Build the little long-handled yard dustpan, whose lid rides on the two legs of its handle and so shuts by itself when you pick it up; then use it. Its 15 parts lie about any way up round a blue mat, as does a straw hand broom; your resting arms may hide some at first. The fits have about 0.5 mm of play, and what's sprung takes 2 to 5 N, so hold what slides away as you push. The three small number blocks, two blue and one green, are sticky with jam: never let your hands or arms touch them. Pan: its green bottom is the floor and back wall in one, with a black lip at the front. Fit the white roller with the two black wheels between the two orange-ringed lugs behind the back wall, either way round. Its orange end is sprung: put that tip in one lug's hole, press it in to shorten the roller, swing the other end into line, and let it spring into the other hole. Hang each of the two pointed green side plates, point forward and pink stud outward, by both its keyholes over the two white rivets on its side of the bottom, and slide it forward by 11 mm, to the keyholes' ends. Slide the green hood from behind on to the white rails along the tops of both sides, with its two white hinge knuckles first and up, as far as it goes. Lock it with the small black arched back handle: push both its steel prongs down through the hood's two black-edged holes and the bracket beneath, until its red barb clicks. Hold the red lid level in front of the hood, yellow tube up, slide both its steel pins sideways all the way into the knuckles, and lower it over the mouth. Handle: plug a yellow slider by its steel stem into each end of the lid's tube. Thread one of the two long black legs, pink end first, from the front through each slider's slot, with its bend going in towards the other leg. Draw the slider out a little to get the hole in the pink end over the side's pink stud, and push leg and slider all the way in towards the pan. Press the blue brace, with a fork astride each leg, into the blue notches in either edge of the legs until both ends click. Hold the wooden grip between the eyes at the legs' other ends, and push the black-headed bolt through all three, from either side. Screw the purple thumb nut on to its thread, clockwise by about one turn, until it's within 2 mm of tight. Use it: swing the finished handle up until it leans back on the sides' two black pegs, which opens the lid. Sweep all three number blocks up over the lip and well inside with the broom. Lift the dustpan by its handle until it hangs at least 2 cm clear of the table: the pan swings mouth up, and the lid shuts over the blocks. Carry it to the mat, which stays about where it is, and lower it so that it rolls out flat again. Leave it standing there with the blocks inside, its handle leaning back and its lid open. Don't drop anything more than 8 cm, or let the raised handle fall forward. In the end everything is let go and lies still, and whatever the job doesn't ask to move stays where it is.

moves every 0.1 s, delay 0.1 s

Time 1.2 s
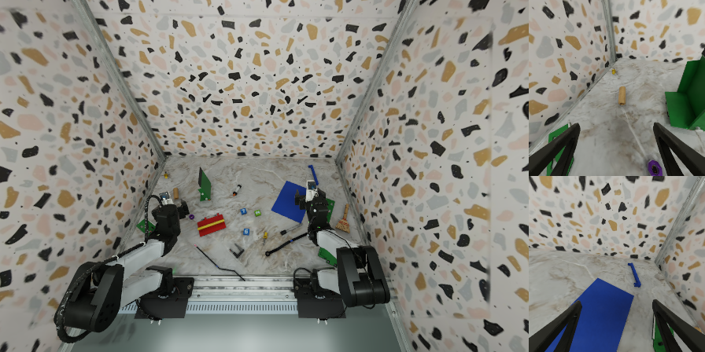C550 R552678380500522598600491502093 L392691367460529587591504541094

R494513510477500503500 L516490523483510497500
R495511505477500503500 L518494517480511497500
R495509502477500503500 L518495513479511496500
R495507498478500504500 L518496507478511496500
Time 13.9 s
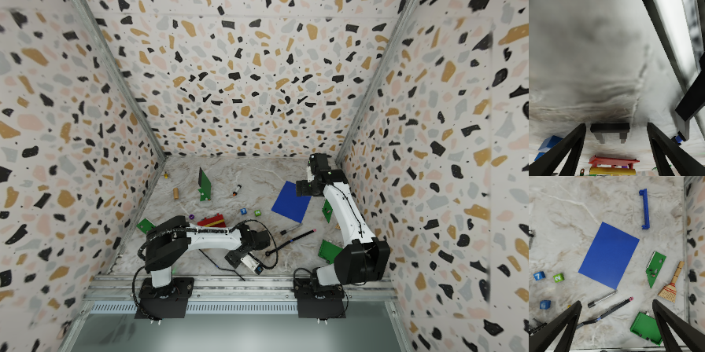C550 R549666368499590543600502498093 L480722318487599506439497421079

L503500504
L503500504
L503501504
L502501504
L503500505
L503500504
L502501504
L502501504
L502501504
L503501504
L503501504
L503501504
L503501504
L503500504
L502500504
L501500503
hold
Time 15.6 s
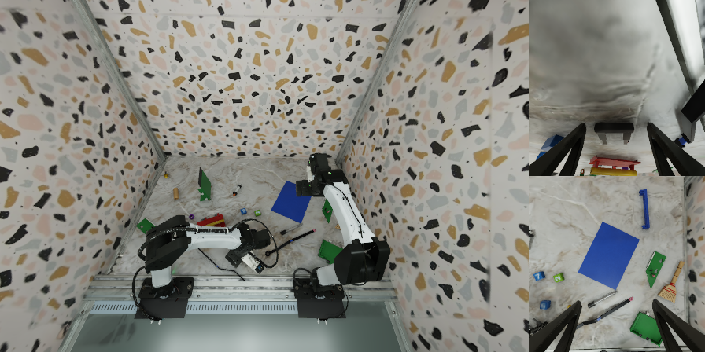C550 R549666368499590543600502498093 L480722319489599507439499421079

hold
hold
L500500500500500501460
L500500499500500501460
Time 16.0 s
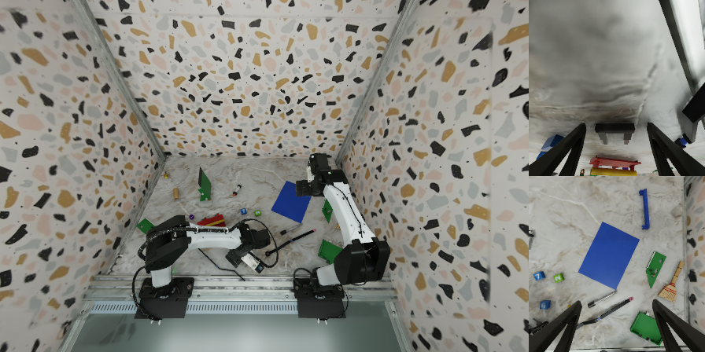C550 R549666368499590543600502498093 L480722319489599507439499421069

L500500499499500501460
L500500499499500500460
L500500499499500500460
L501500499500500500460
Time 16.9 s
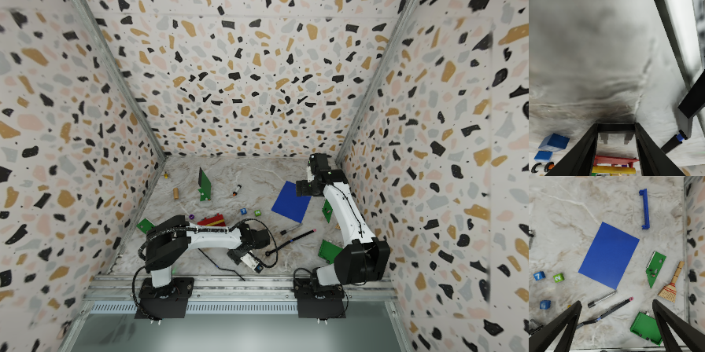C550 R549666368499590543600502498093 L479721319487599506439497421047

L487473514500498497490
L475475520500496497490
L468478522500496498490
L467483516
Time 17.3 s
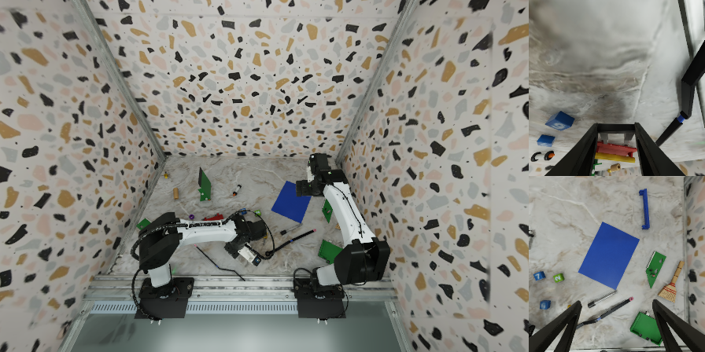C550 R549666368499590543600502498093 L477716323488599506442498418047

L466485514500499499490
L464486513500499499490
L464485514501498498490
L463485513501498498490
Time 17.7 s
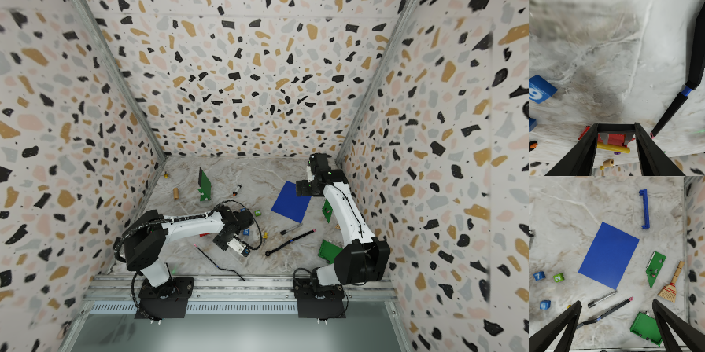C550 R549666368499590543600502498093 L463713330488599504448497415047

L462487510501498499490
L462488508501499499490
L461490505501499499490
L459490503501498499490
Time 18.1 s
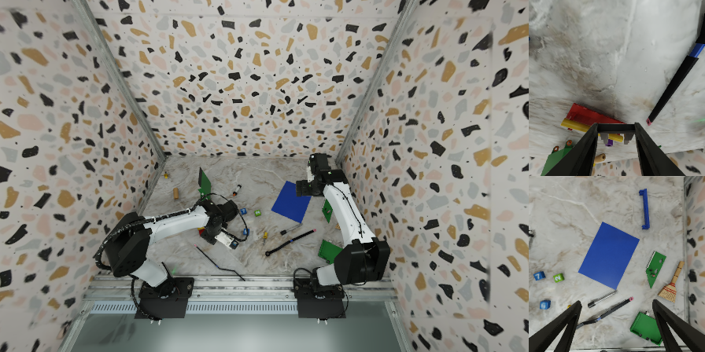C550 R549666368499590543600502498093 L450711335489599504453498412047

L461491502501498500490
L461493499501498500490
L461495496501499500490
L461497494501499500490
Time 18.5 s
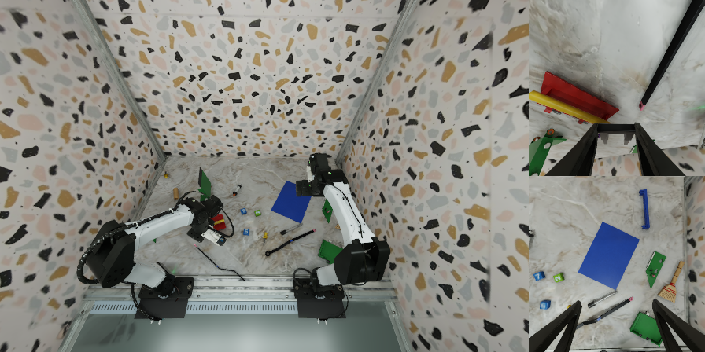C550 R549666368499590543600502498093 L436710336488599504458498409047

L476495497
L482500497501501500490
L486505496
L484507495501500500490
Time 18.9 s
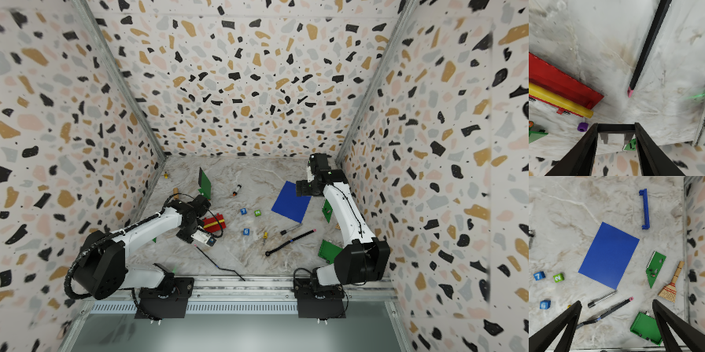C550 R549666368499590543600502498093 L427710335488599503460498408047

L487505498
L493501501504500498490
L495501502504500498490
L496501501503500499490
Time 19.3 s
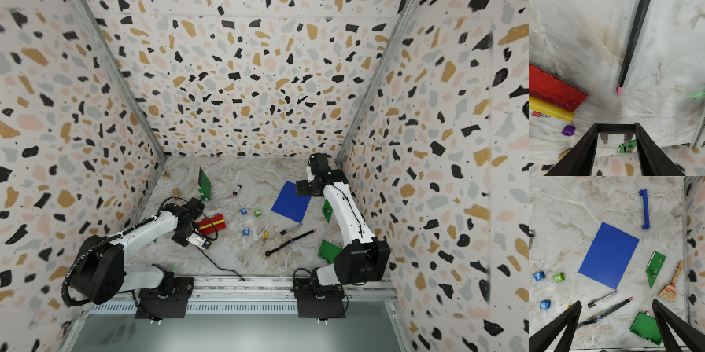C550 R549666368499590543600502498093 L421714332487599501462496408047

L495501501
L495501501
L494501501503500499490
L496500501503500499490
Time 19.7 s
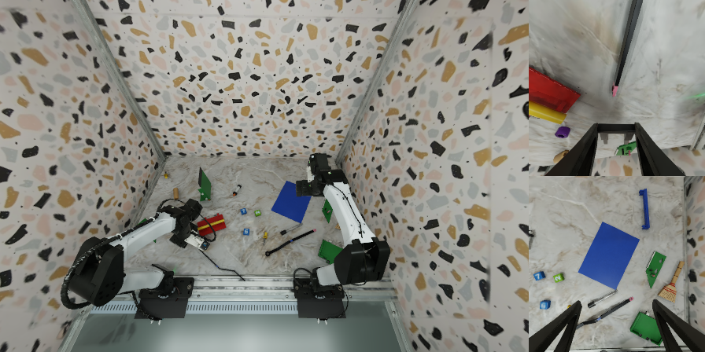C550 R549666368499590543600502498093 L419715331487599501463496407047

L498498502503500499490
L501497503
L501496503
L501496502
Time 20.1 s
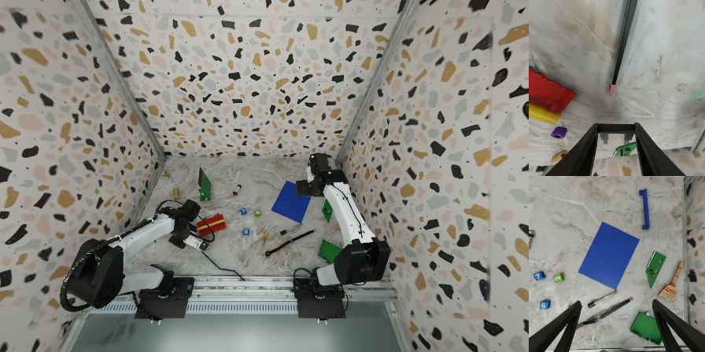C550 R549666368499590543600502498093 L418716331487599502463497407047

L501496502
L501496502
L501497502
L501496502
L501496502
L501496501
L501496501
L501497501
L501497501
L502501501
L503505502502499499490
L503505502
L503506503503498499490
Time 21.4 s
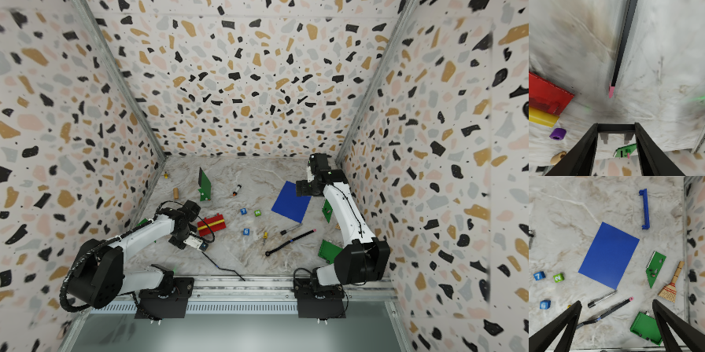C550 R549666368499590543600502498093 L418717331487599502463497407047

L504506503503498499490
L504506503503498499490
L504506503503497499490
L505506504503497499490
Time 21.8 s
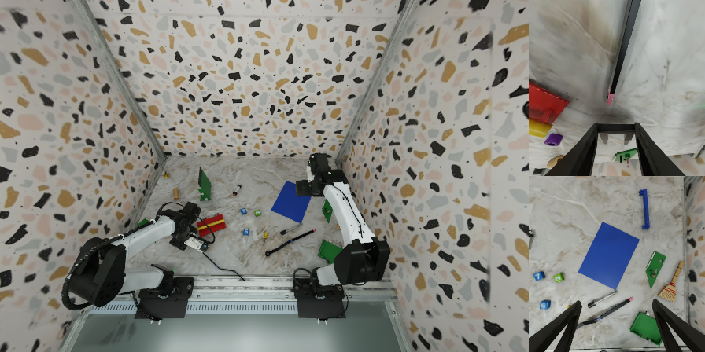C550 R549666368499590543600502498093 L418720331487599503464498407047

L505507504503497500490
L505504504503498500490
L505501503503498499490
L504499503503499499490
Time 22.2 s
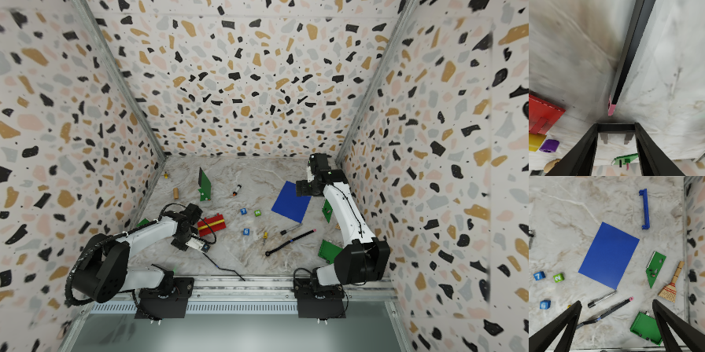C550 R549666368499590543600502498093 L418722331487599503465498406047

L504498503
L503498502
L503498502
L503498502
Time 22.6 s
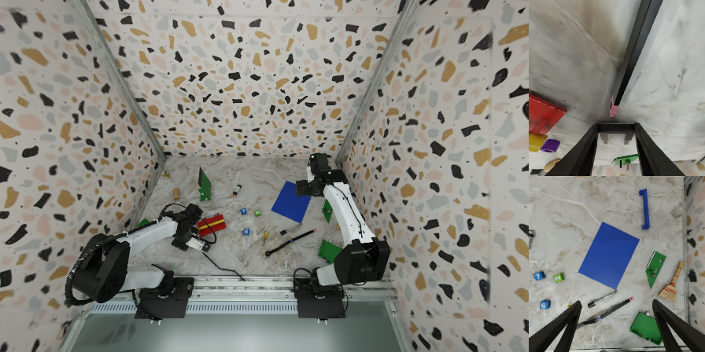C550 R549666368499590543600502498093 L418722332487599504466499406047

L503498502
L503498501
L503498501
L503498501
L503498501
L503498501
L502498501
L502498501
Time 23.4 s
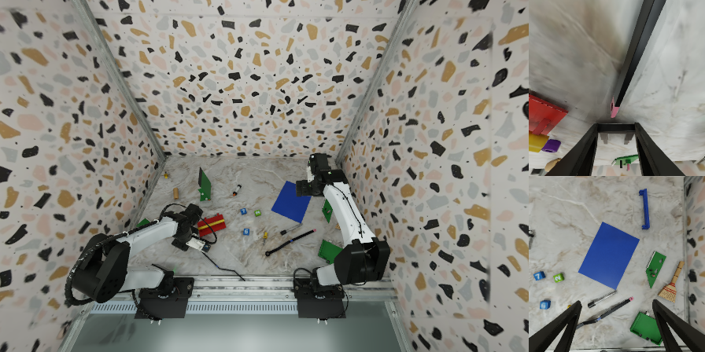C550 R549666368499590543600502498093 L419722332487599504465499406047

L502498501
L502498501
L502498501
L502498501501499499519
L502498501501499499519
L501498501501499500518
L501498501
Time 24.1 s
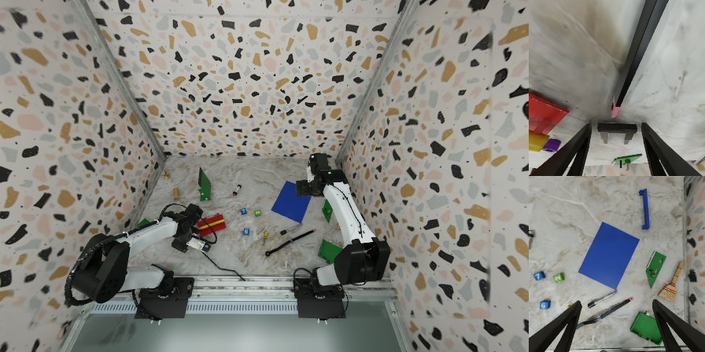C550 R549666368499590543600502498093 L419722332487599504466500406065

L501498501
L501498501
L502498501
L502498501
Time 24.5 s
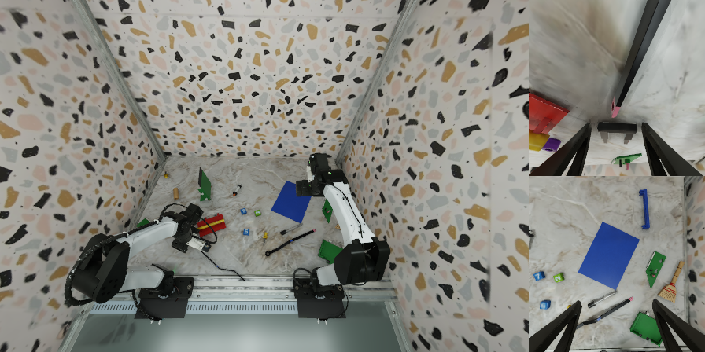C550 R549666368499590543600502498093 L419722332487599505467500406065

L501498501
hold
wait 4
L501493500
L502487499
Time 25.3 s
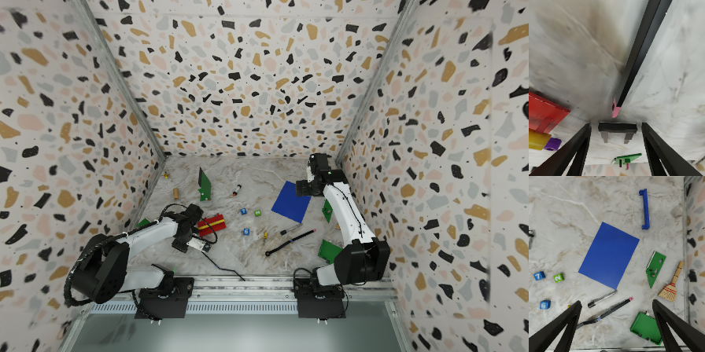C550 R549666368499590543600502498093 L419722332487599505467500406065

L504481500
L504479500
L504479498
L503480496
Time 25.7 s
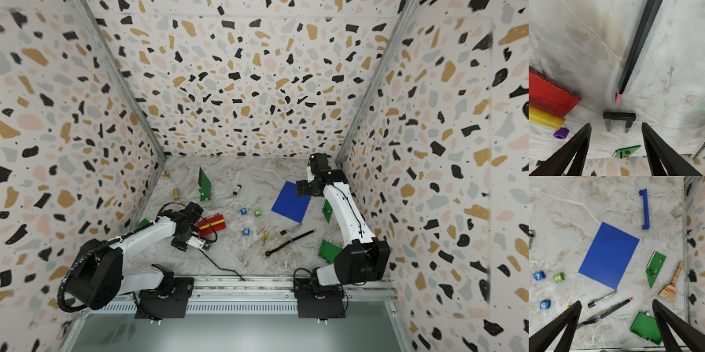C550 R549666368499590543600502498093 L420717332487599506466502406065

L503480496
L502480496
L507487494497502496460
L512494490496505492460
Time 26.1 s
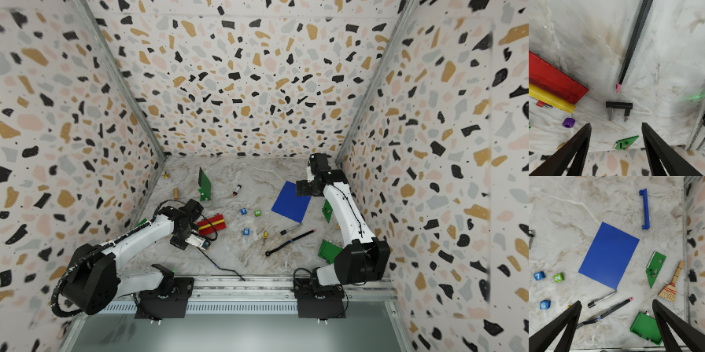C550 R549666368499590543600502498093 L421711331487599506466502406056

L518499487495508488475
L523501486494510485500
L526503482493513483500
L528505479492515482500
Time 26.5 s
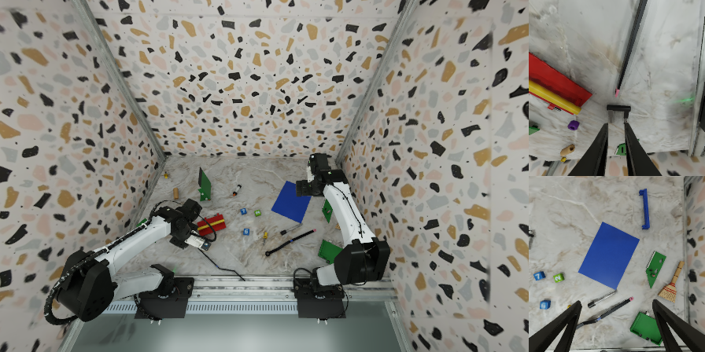C550 R549666368499590543600502498093 L424709329495600505463503407023

L528505477493515482500
L527503479493514482500
L524502483494513484500
L521502485495511486500
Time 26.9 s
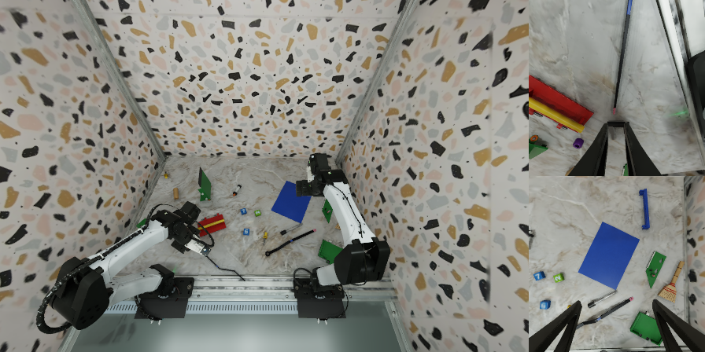C550 R549666368499590543600502498093 L433710324512599500453505412023

L519502486496510488500
L517501488497509489500
L516501490497508489500
L514501490497508490500
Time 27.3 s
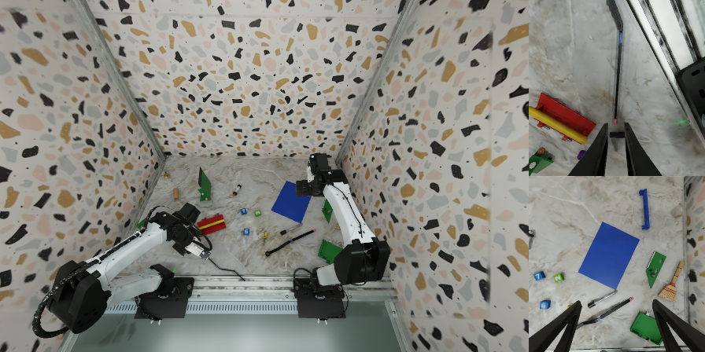C550 R549666368499590543600502498093 L437709320520598496447507415023

L514501490497508490500
L513501492498507491500
L511502493498505493500
L509502495498504494500
